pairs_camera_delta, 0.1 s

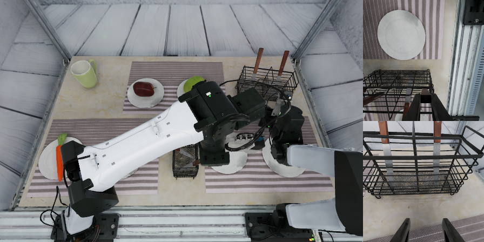R 342 -49 737, 19 -58 79, 98 18 -11, 40. L 86 90 522, 16 47 87, 1 88 -48, 16. Camera 712, 0 -47 -88

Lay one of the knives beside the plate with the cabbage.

R: position x=-4 y=-2 z=-3 rotation rx=-0.3 ry=-1.0 rz=-1.9 grip=-1 | L: position x=-1 y=-6 z=-9 rotation rx=+0.0 ry=+0.9 rz=-1.6 grip=-4
